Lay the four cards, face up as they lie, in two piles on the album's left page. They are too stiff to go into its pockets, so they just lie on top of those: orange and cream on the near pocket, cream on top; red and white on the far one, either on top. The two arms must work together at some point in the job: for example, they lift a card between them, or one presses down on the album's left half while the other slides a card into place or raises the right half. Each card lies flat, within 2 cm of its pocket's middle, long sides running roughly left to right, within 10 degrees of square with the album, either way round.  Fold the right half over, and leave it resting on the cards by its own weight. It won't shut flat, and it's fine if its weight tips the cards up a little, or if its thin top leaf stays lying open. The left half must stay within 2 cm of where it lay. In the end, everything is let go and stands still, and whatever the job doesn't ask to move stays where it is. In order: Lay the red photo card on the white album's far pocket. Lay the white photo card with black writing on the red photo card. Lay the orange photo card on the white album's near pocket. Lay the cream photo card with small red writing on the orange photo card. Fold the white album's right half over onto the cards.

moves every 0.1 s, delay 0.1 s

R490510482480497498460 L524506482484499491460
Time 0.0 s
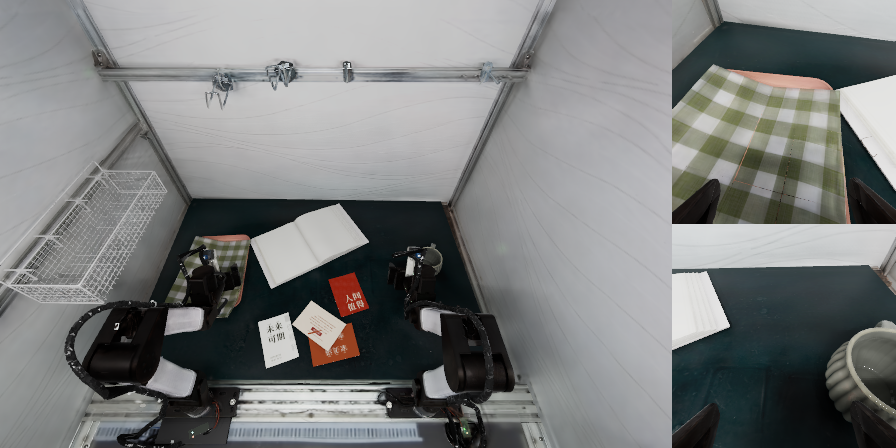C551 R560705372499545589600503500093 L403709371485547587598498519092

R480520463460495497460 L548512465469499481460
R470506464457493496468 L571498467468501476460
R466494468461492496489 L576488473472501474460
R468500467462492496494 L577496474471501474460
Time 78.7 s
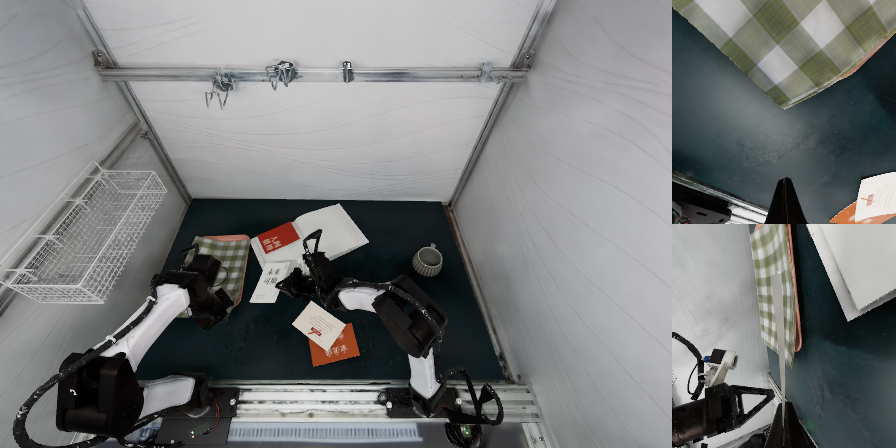C551 R453700355414542527540591485000 L418706325509600503571491570000

R488498599502547501500 L496486511506497501500
R489501595502546500500 L498485512506497500500
R491507591500545499500 L498485512506497500500
R490511583500541500500 L499487511506498500500
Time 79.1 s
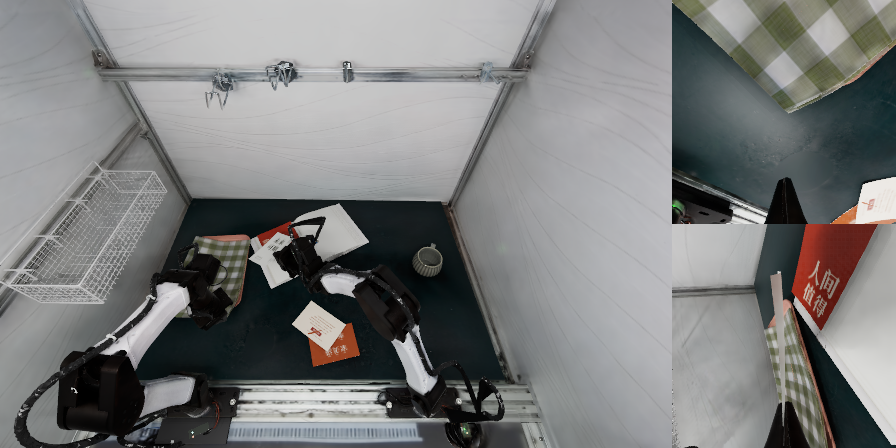C551 R448698386433540563529592473000 L418704326509600504570491571000

R487513574501537500500 L499492506504499500500
R487521552501526501500 L499497502
R488528534502517502500
R495541514500509500500
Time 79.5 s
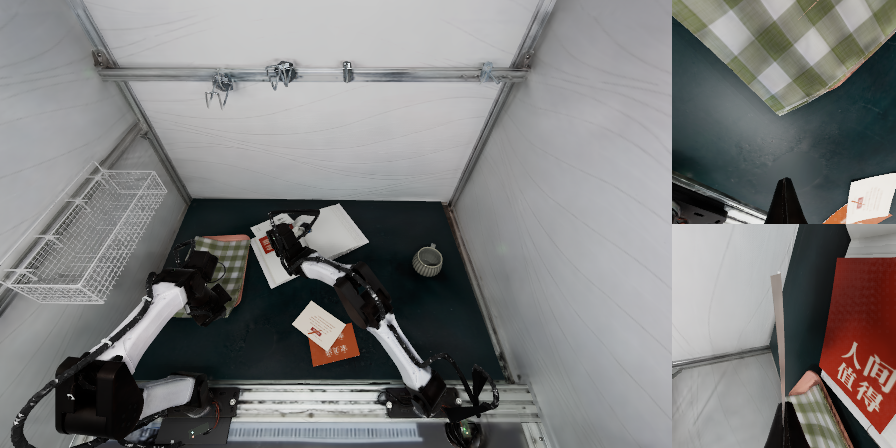C551 R443701405452536580519593469000 L417703327509599508569489572000

R497546506499504499500
R497531502
R495514501
R495502502503501503500
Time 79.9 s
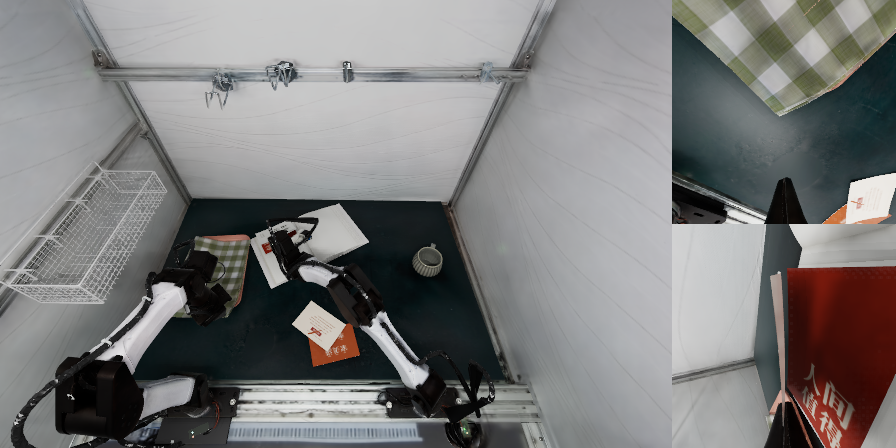C551 R443713406456541580521591465000 L417702327509599508569488572000

R495499502503501503500
R495501501503501503500
R496502501502501502500
R496503501
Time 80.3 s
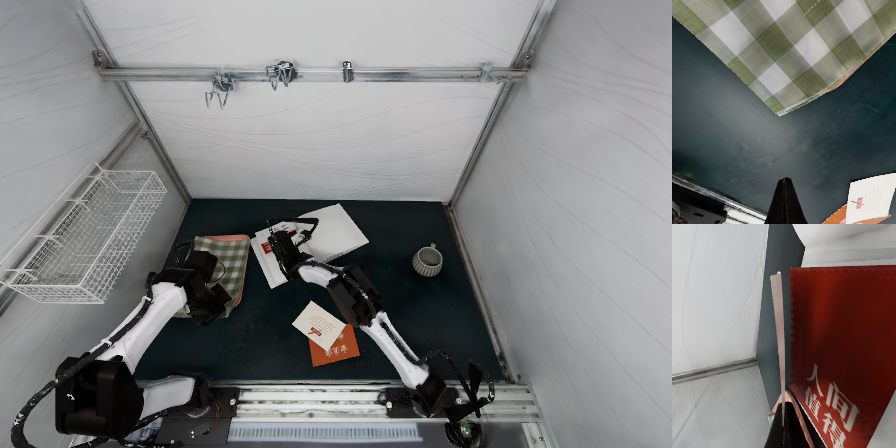C551 R443712407455538581519593467000 L417702327509599508569488572000

R497505500
R498502501
R499497501
R499495501
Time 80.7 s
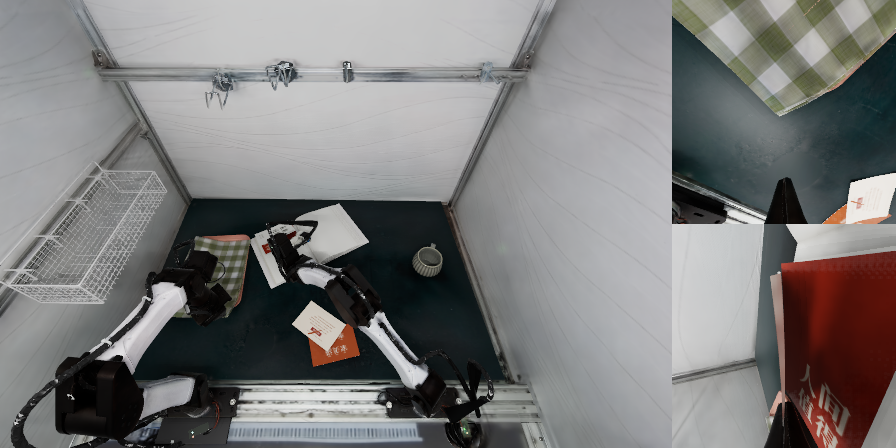C551 R442714406456538581519593467000 L417702327509599508569488572000

R500496501
R500497501
R500498500
hold
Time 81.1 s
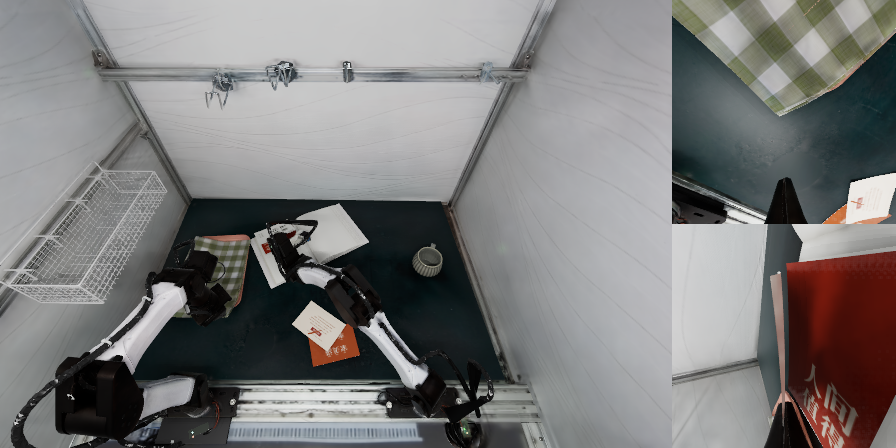C551 R442713407455537581519593468000 L417702327509599508569488572000

hold
hold
R501504500496500497540 L500500501500500500540
R502508500492500495540 L500500501500500500540
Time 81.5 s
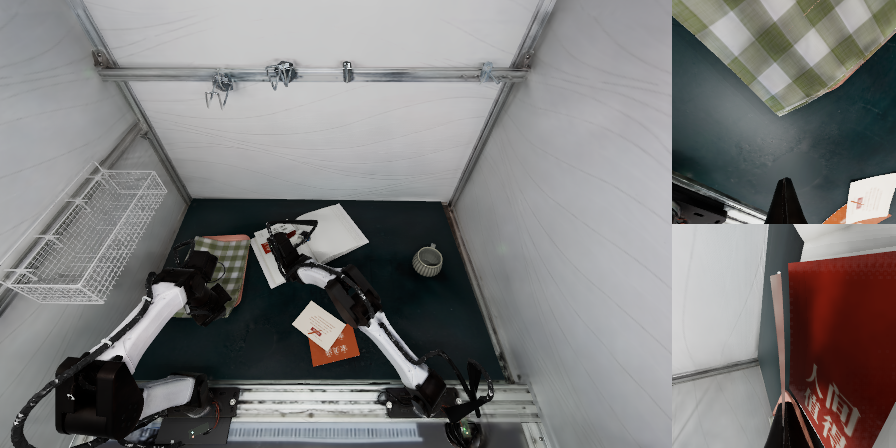C551 R442713407456537581519593468014 L417702327509599508569488572013

R503506497489500493529 L500500500500500500540
R506508494487500492500 L500501500500500500540
R509515489487500492500 L500501500500500500534
R510514486488500493500 L500501499499500500516
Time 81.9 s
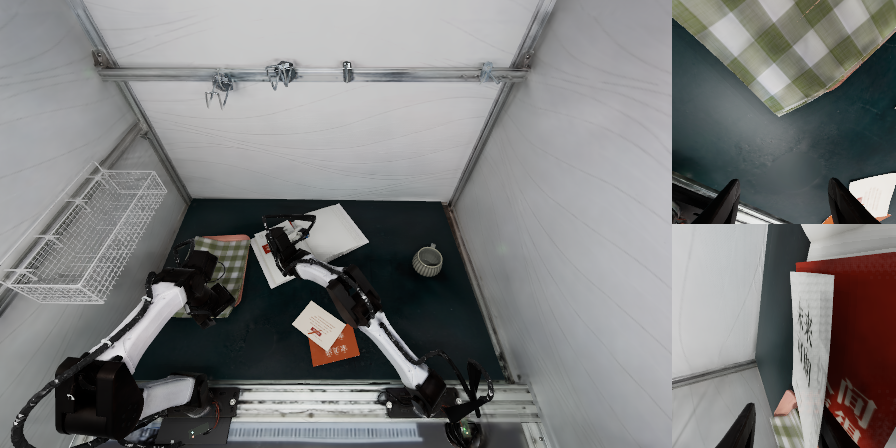C551 R442712407458545579522589461042 L417702328509599508569488572078

R512510481489499494500
R514504476490499495500
R518498471488499492500
R520496466484498489500
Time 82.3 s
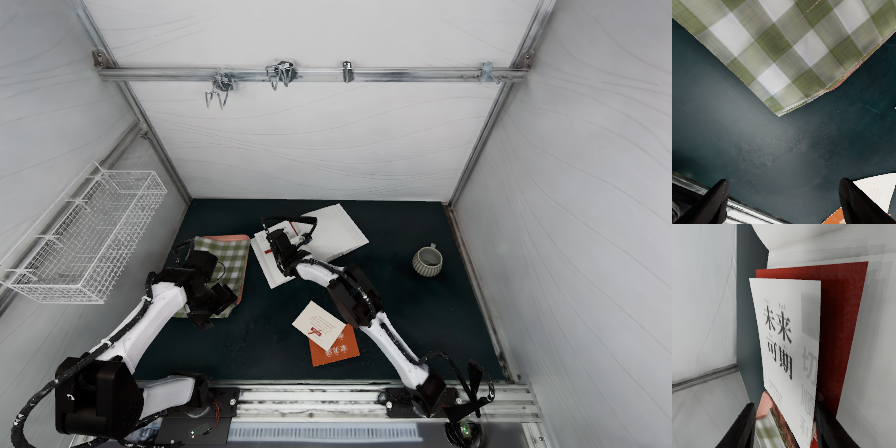C551 R446716402462554575526584452042 L417702328509599508569488572079

R511481473483496490500
R504466479484494491500
R509448470492484496500 L500500498
R519442457499475499500 L500500495498501501500
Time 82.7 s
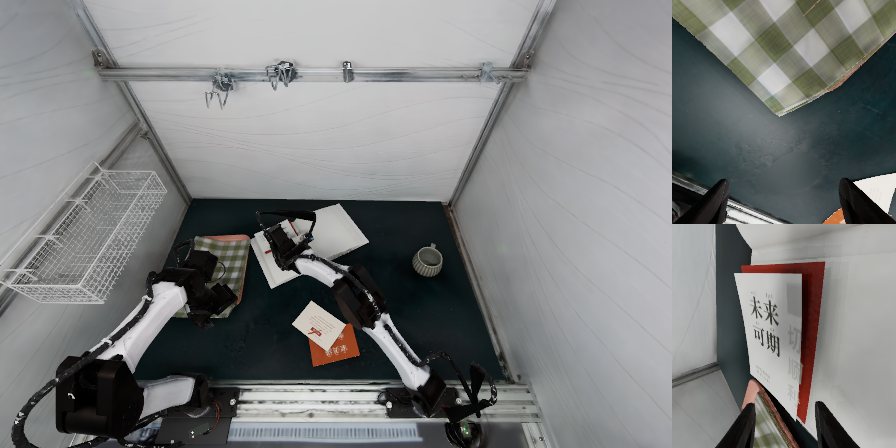C551 R446707397462564567533577445042 L417702327509599508569489572079

R541464437498469496500 L515491491498512502500
R545465435500467497500 L530481488497523503500
R548471438501467499500 L544477489499533503500
R549478437501466498500 L548480490500535503500
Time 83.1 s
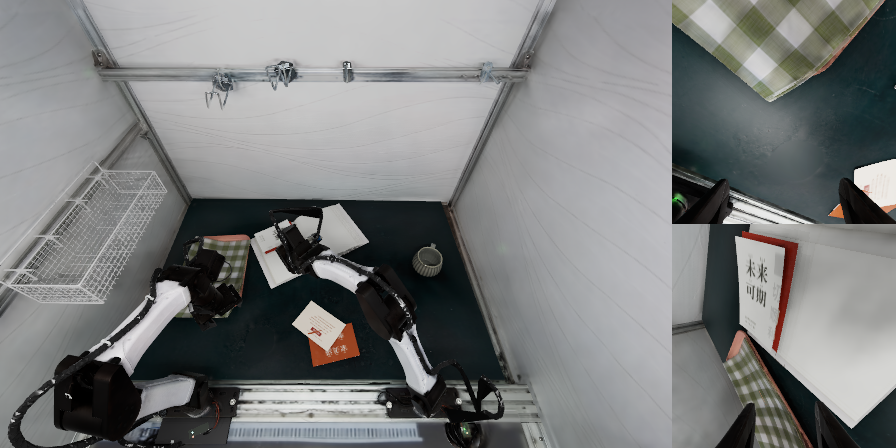C551 R461700375450571550553571453042 L426698326509599507581489557079

R549488434500465498500 L547490488499535504500
R549493430499465497500 L547495488499535504500
R551499428499465497500 L549500490500536504500
R553503426498465497500 L550502491501537503500
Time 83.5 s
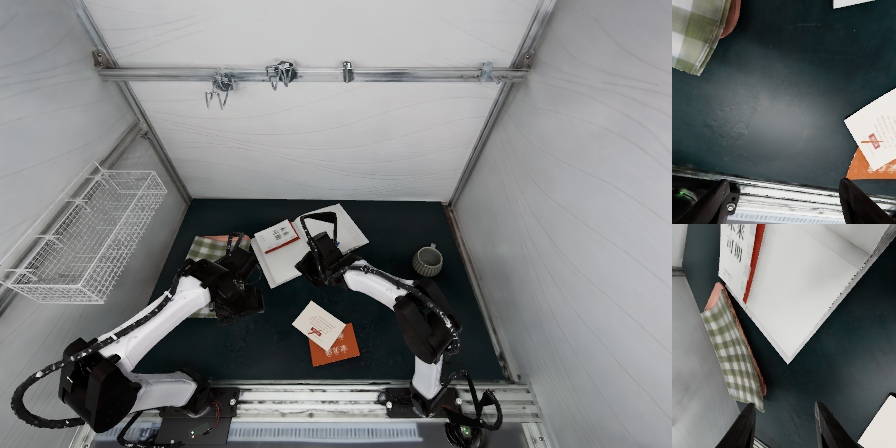C551 R477697356440573532567568470042 L443695323508600503597491521079

R554508425498465497500 L551509492502537503500
R554512424498465497500 L553513494503537502500
R553518425498465497500 L553520495503536501500
R552521426498466497500 L553524497504535500500
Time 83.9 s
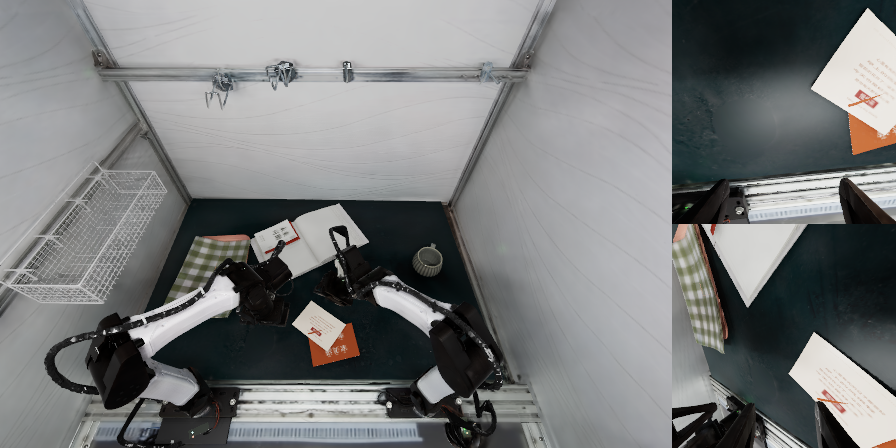C551 R493700337436576514575565491042 L459699318505600498598495482079

R549528430499467498500 L551530498504533500500
R547533433500468499500 L550533499504531499500
R544543439496474499500 L540540497502526500500
R540550444493480498500 L531544494501521502500
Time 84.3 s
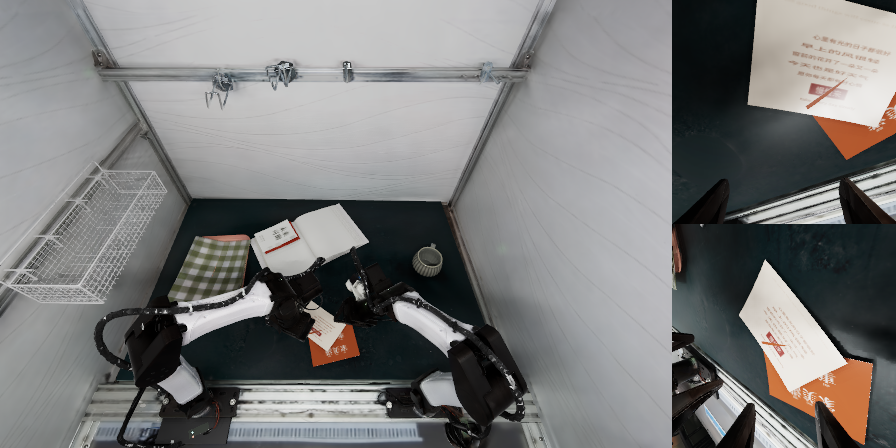C551 R508710320438579497578561511042 L473711316502600497587497452079

R526535459494487500500 L519531496501513501500
R513518473495491501500 L510517498501508500500
R502502486498494504500 L504505500502504499500
R500499489497497504500 L501503499
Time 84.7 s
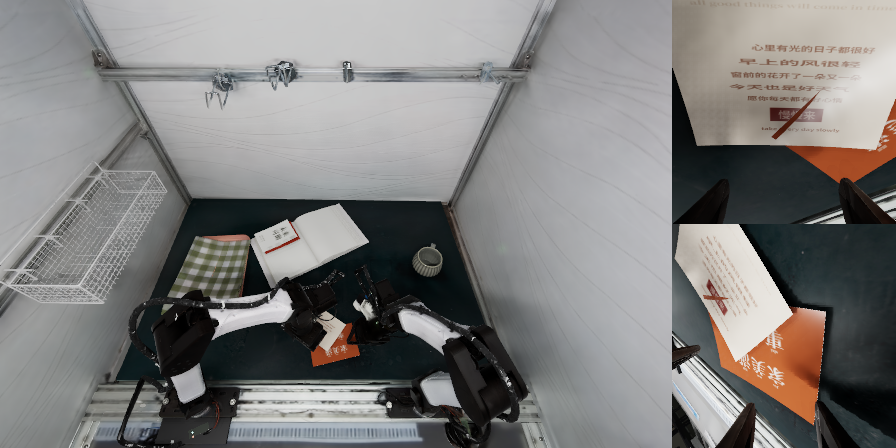C551 R515719312442581489579559517042 L478718315501600497581498442079

R500499489496498503500 L499503499
R501499489496499503500 L499503498
R502500489496499502500 L498503498
R502501490496499501500 L498502498
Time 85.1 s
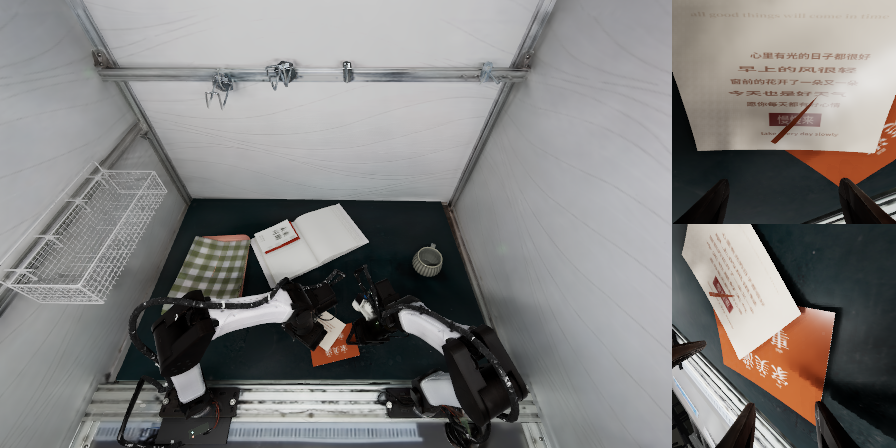C551 R514719311440579487577561518042 L478718315501600498581498442079

R501500493
R501499497
hold
hold
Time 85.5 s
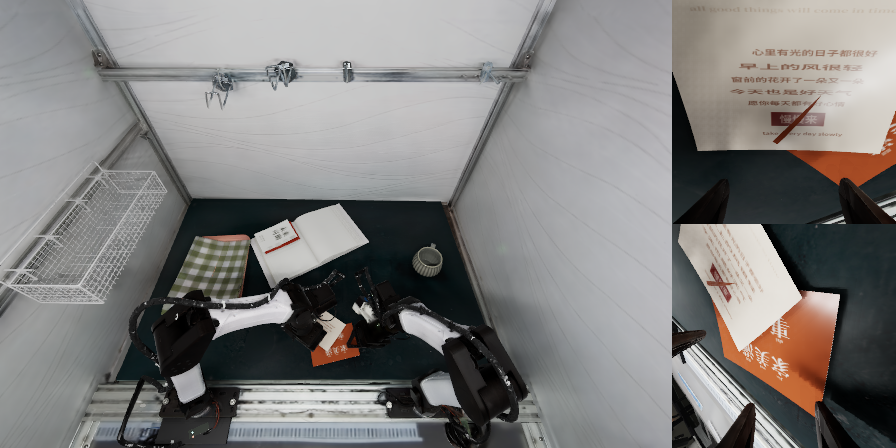C551 R515719309440578485577562517042 L477718315500600498581498441079

hold
hold
hold
R502501502500501500460 L501504497
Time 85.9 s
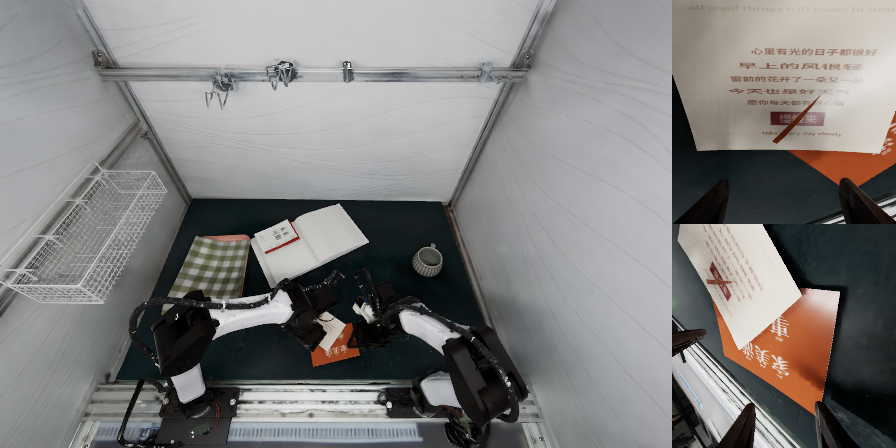C551 R515719309440578485577562517042 L477719315500600498581499441079

R503501503500501500460 L502508495501501502500
R503506503501500500479 L502512495
R501511501 L502514498
R500515500 L500517501
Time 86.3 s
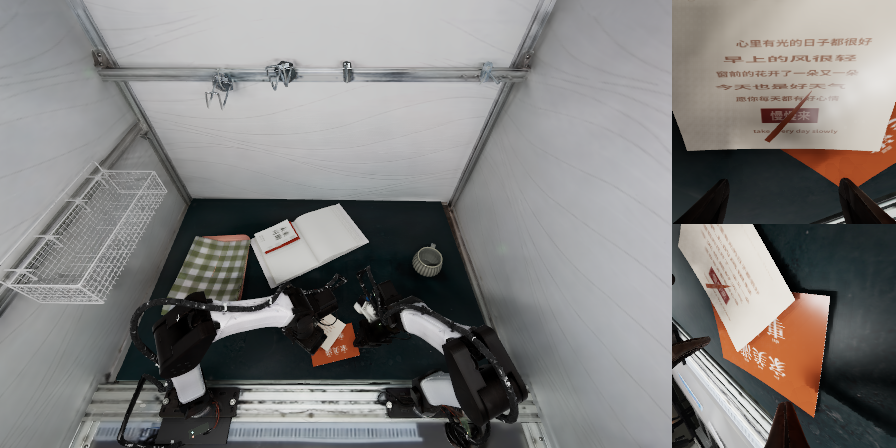C551 R516719310440578486577562516000 L478720313500600499579499439079

R499516501 L499517502
R499512502 L500513502
R500510503501500500500 L500510502
R501510502501500499500 L500509502
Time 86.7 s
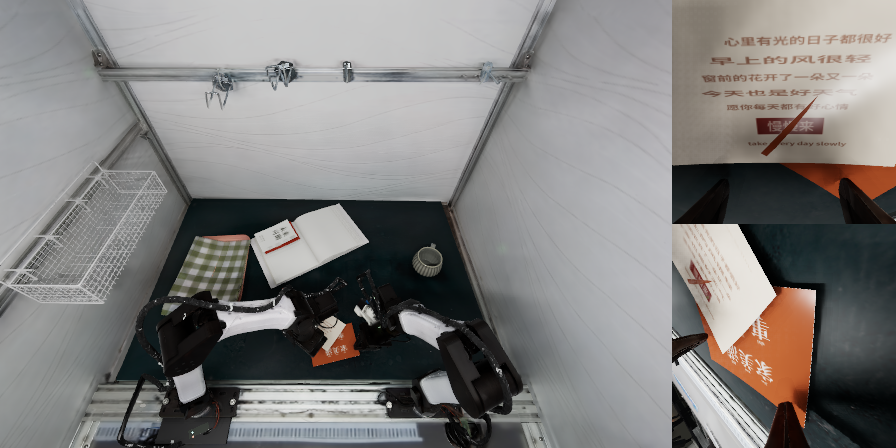C551 R516723309440578485577562516000 L478723313500600499579500439079

R502511501500500498500 L499510502
R503512500499500497500 L499510501
R503510501500500497500 L499509501
R503508502500500497500 L499507501
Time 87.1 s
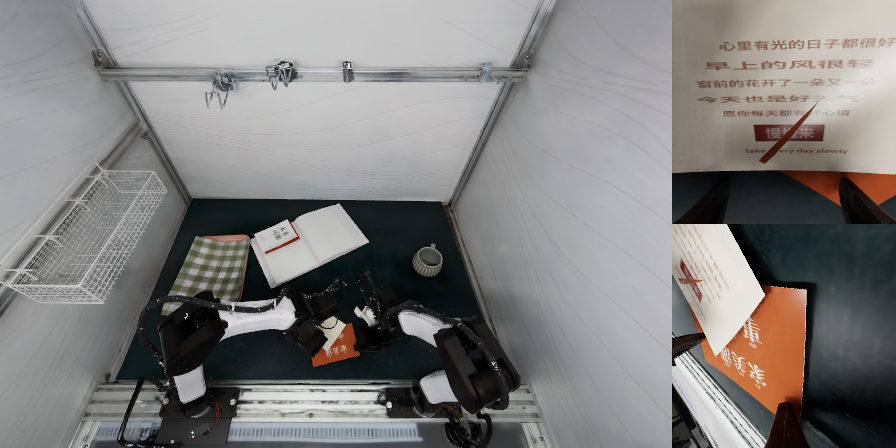C551 R516725308440579484577562516000 L478725313500600500579500439079

R503506502 L499506501
R502506502 L498506501
R502506503 L498506501
R502506503 L498505500
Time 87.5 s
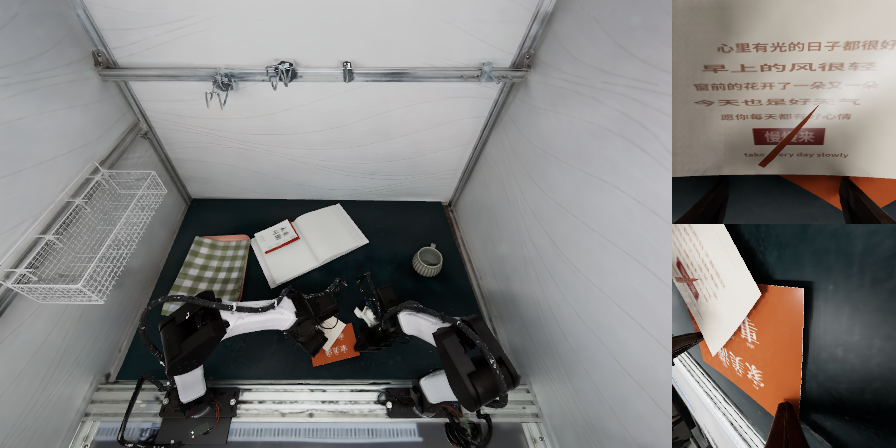C551 R516725308440579484577562516000 L478725313500600500579500439079

R502505503 L499504500
R503505503501501497500 L499504500
R503505502501501497500 L499504500
R503505502501500497500 L499504500
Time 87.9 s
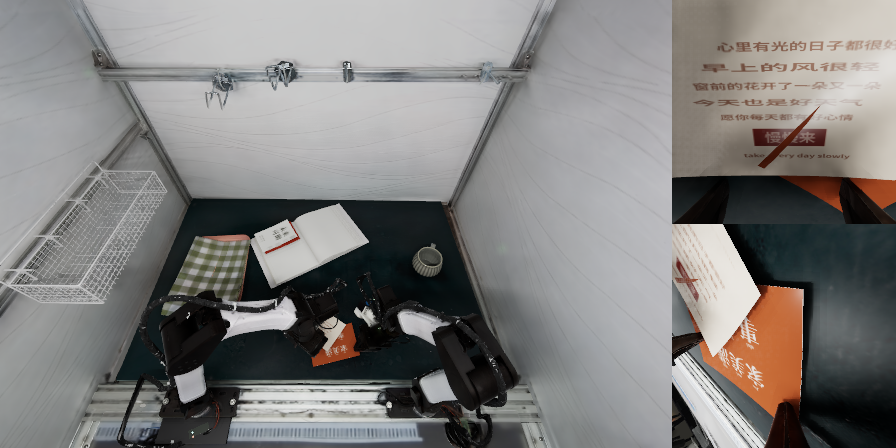C551 R516725308440578484577562515000 L478725313500600499580500440079

R502505502 L499504499
R502504502 L499504499
R502504502 L499504499
R503504502501501497500 L498504500
R503504502501500497500 L498504500
R503504502 L498504499
R502504502 L500503501
R503504502 L501502503499498501500
R503504502501501497500 L504502506499494501500
R503504502501500497500 L507502507499490501500
R503504502 L511503510500485500500
R503504502501500497500 L515503513501482499500
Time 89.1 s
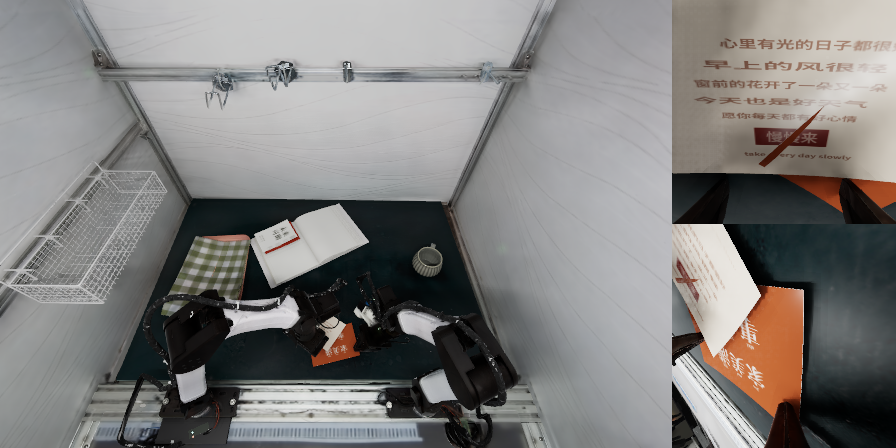C551 R516725308440578484577562515000 L478725313496600496583501444079

R503504502501501497500 L519503516502479498500
R503504502501501497500 L523503520504477497500
R503504502 L526504523505476496500
R503504502 L528504526506476495500
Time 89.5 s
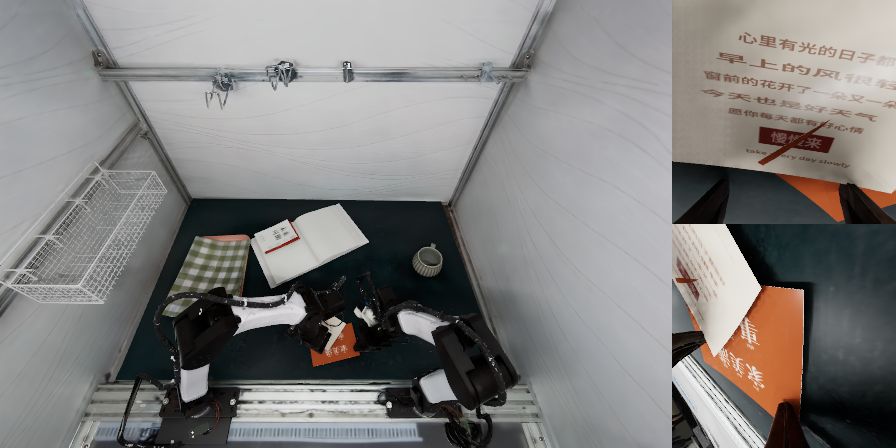C551 R516725308440578484577562515000 L480724313493599492591504459079

R503504502 L528504528507475495500
R503504502501500497500 L527505531508475495500
R503504502 L520504528507476497500
R503504502 L514504525505477499500
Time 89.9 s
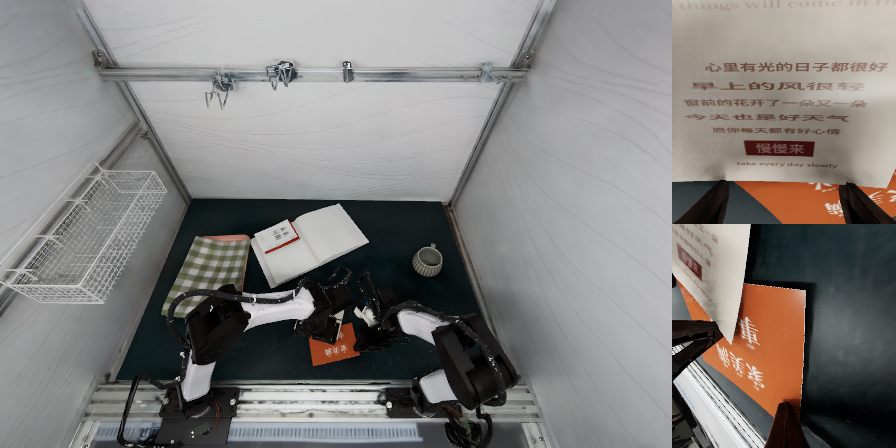C551 R516725308440578484577562515000 L488725318498600495598501480079

R503504502 L508504520504482500500
R503504502 L505504519504484501500
R503504502 L503504517503486502500
R503504502 L504503519503486501500
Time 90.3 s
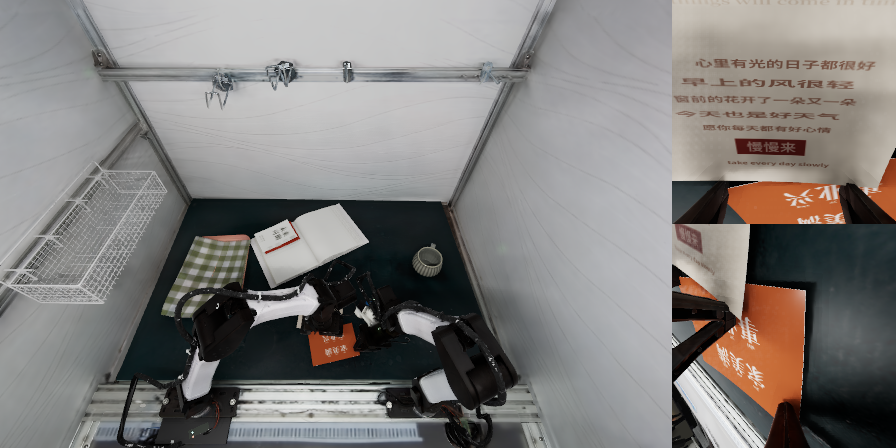C551 R516725308440578484577562515000 L492725321500600496600500495079

R503504502 L501504517503489502500
R503504502 L500504515503491502500
R503504502 L500503515503493502500
R503504502 L501503517503493501500
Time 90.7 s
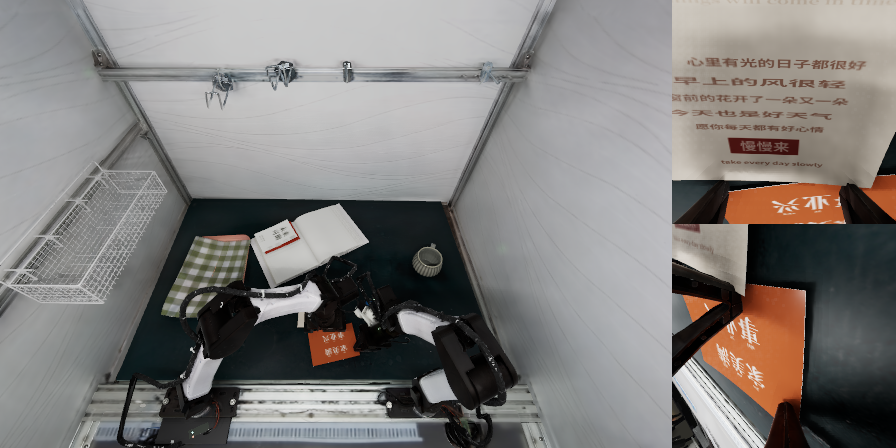C551 R516725308440578484577562515000 L493725323499600496600501503079

R503504502 L501504516503494501500
R503504502 L500504515503495500500
R503504502 L499504514503496501500
R503504502 L498504513503497501500
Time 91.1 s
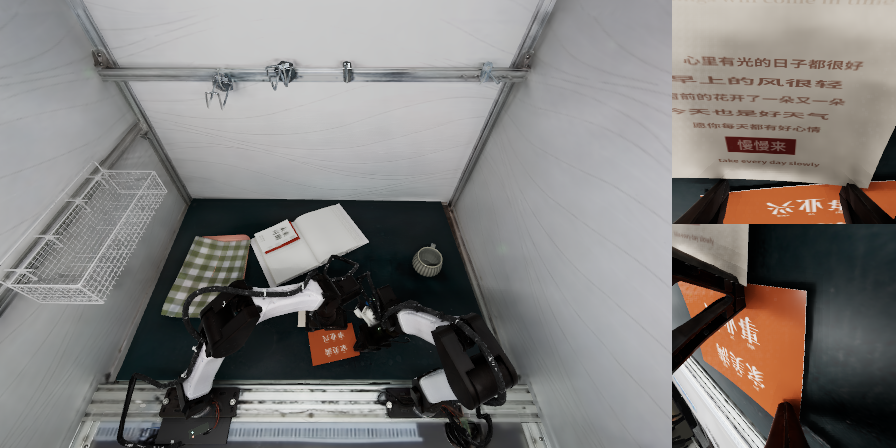C551 R516725309440578484577562515000 L494725324500600496600501506079

R503504502 L498504513503497501500
R503504501 L498504512503497501500
R503504501 L498503511503497501500
R503504501 L498504510503498501500
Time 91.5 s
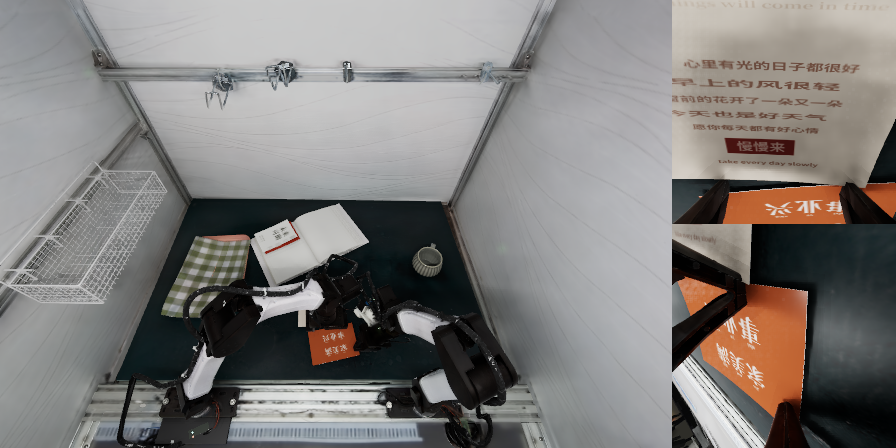C551 R516725309440578484577562515000 L494725324500600496600501507079

R503504501 L498503510503498501500
R503504501501501497500 L498503510503498501500
R503504501 L497503509503499501500
R503504501 L497503509503499501500
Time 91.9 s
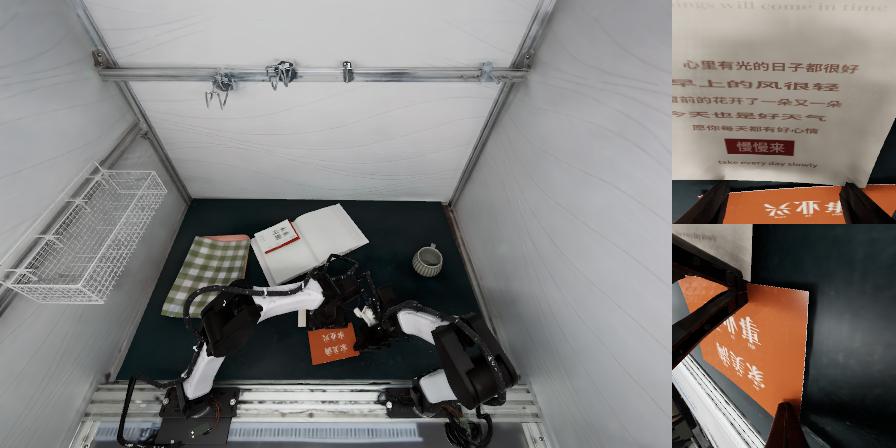C551 R516725309440578484577562515000 L494725325500600496600500508079

R504504501 L497503508503499501500
R504504500 L497503507502499501500
R504504500 L497503506
R503504499 L497503505
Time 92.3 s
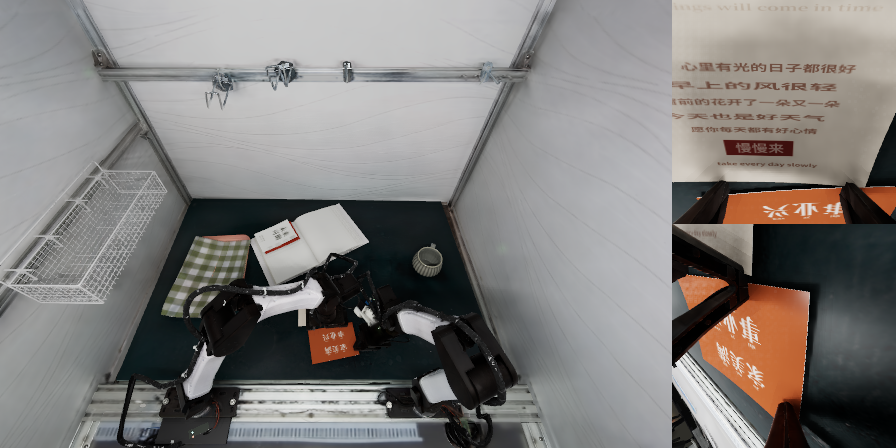C551 R516725309439578485577562515000 L494725326501600497600500509079

R504504499 L497503504
R504504500 L497503504
R504504500 L497503503
R504504499 L497503503
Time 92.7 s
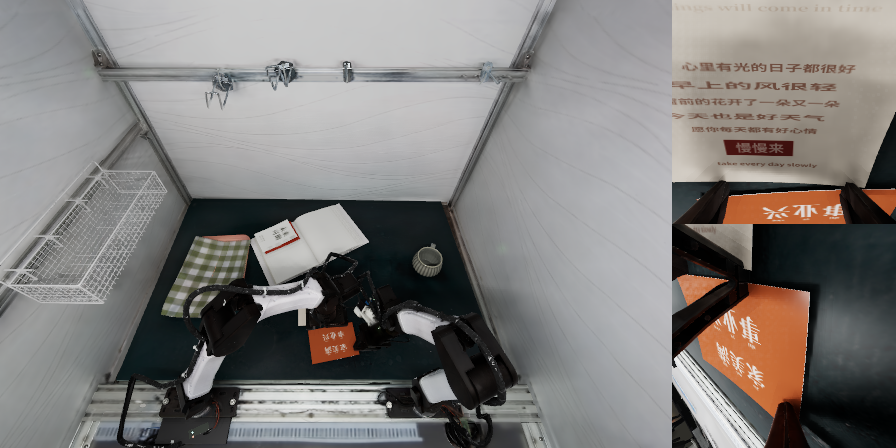C551 R516725309439578485577562515000 L494725326501600498600500509079

R504504499 L497503503
R504504500 L497503502
R504504500 L497503502
R504504500 L497503501
R504504500 L497503501
R504504500 L497503501
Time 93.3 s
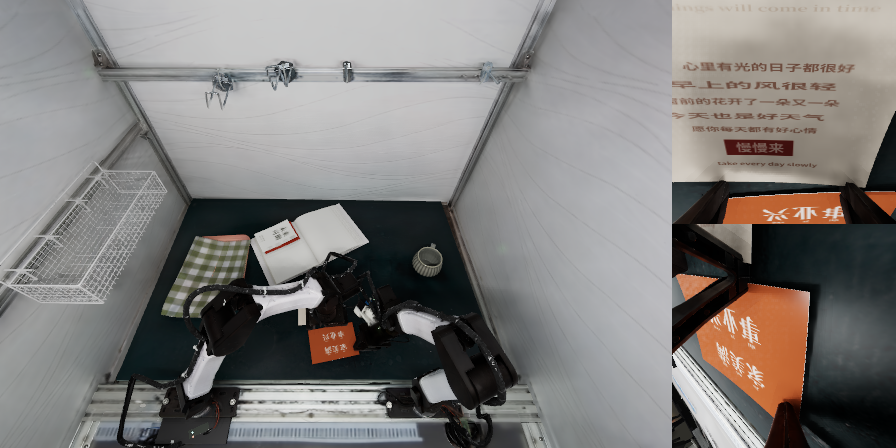C551 R516725309439578485577562515000 L494725327500600499600500510080

R504504500 L497503501
R504504500 L498503500
R504504500 L497503500
R504504500 L497503500
R504504499 L498503500
R504504499 L498503500
R503496496498500498500 L496495498499500502500
R502488493496501499500 L495488496
R506482495497501496500 L498479498499499501500
R507476497498502494500 L502471500500498499500
R504474515502502491500 L501463482500495492500
R499474533506502488500 L497459463501493486500
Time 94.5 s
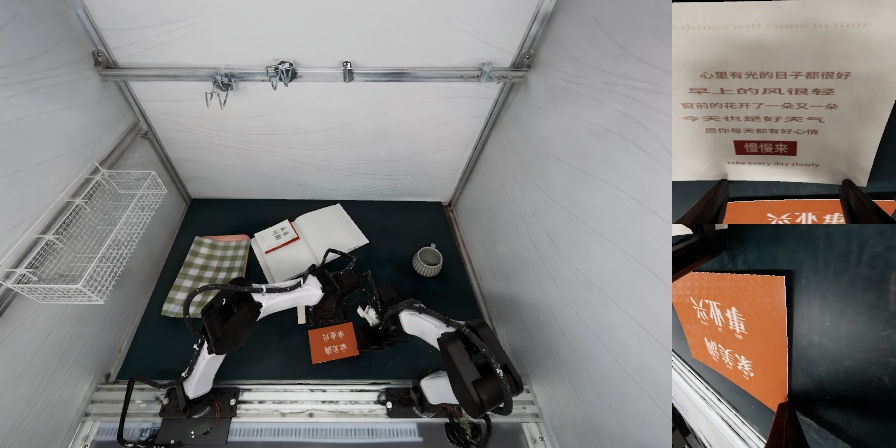C551 R520723310449585487584553514000 L493723330499600502599501513080

R495479529505501492500 L481469441500495486500
R494486513501501496500 L476476433499498486500
R496492497497500501500 L490482450499500487500
R494492493496500503500 L504486471498500489500
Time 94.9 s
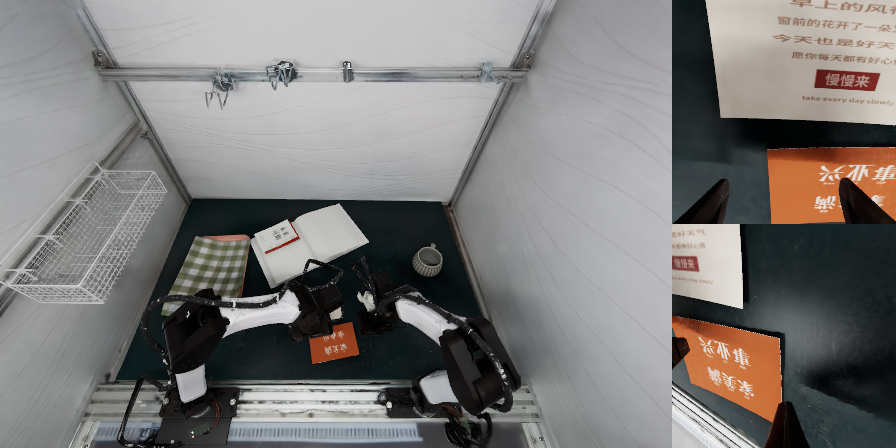C551 R521720318459591494590542516000 L480721314502600503598498518080

R491490495497499505500 L516484487498500490500
R490490495497499506500 L515483489497501491500
R490490496497499506500 L511484487496502493500
R490490498498499506500 L510484486496503493500
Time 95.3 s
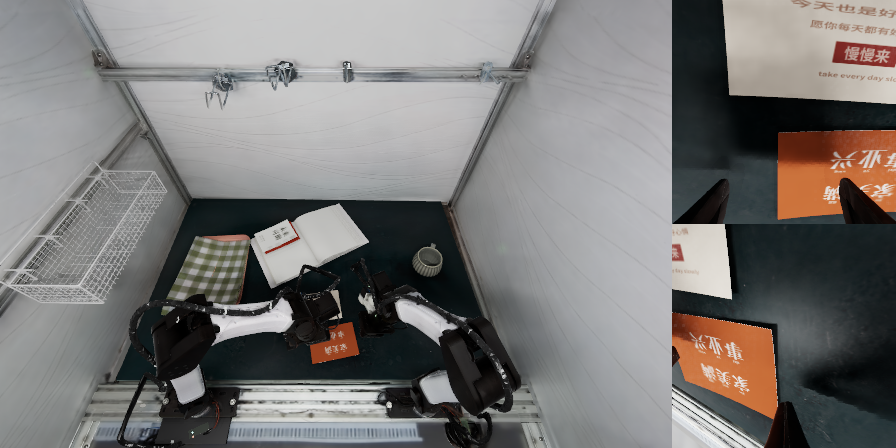C551 R521720317459591492590542515000 L482721314506600505598494520080

R492492500499499506500 L508484489497503494500
R495494500500499504500 L506486491498502495500
R497497499 L503492493498502498500
L500498496
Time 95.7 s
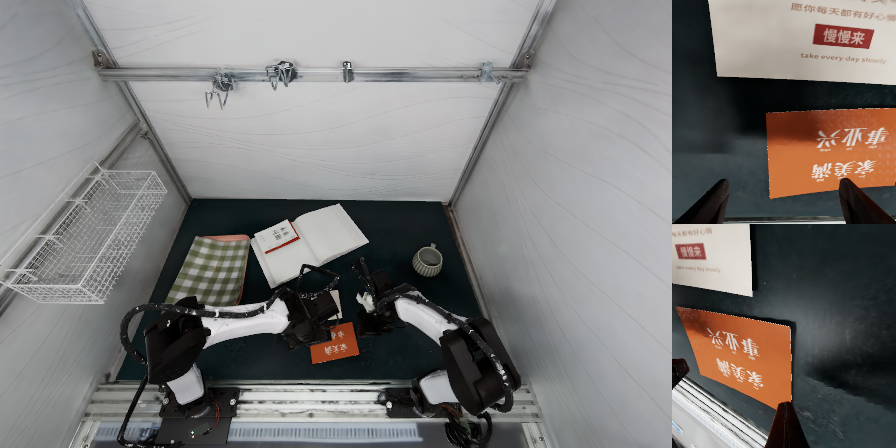C551 R519718317455589490588546514000 L484717312512599503597488519080

hold
hold
hold
hold
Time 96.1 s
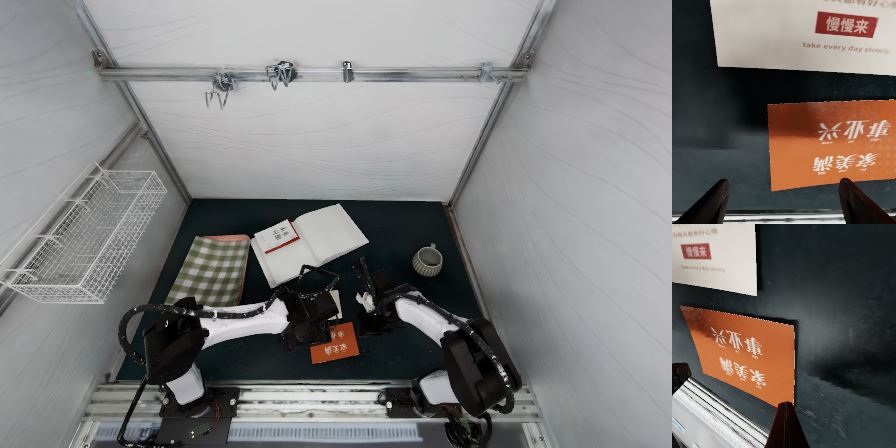C551 R519718317455589490587546515000 L484717311511599501598489519080

hold
hold
hold
R501507502 L501509500500500500463
R501513502 L502515500500501500463
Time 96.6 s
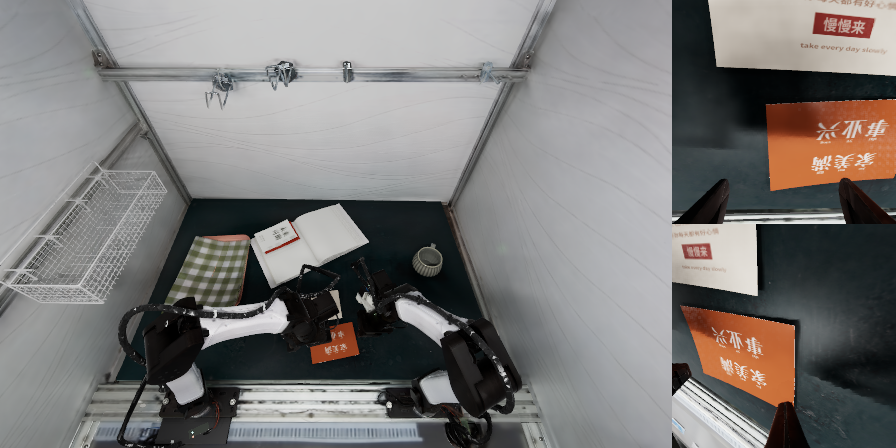C551 R519718317454589491587546515000 L484716311511599501598489519064

R501516502 L503519499500501500479
R502519499 L501522498
R503519497 L499521497
R503518497 L498519498
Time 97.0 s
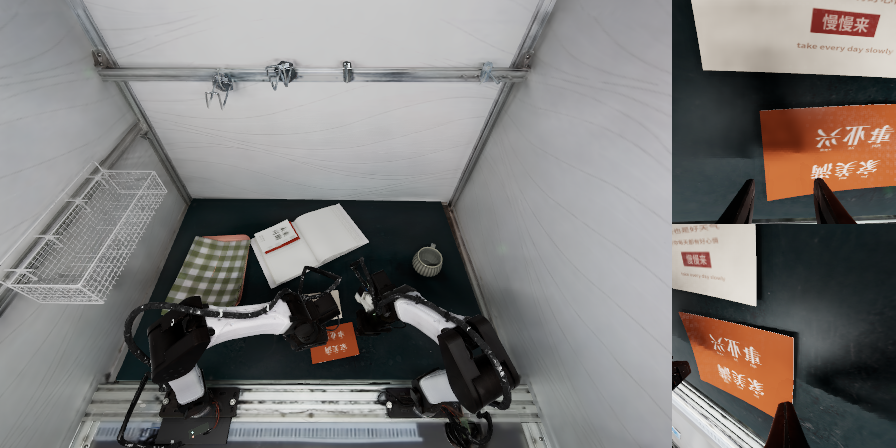C551 R518720318454588492587547516000 L485720311511599501598488518043

R503515497 L498516499
R504515496498500498500 L498516498
R506515495497500497500 L497517498
R507517494497500496500 L497518498
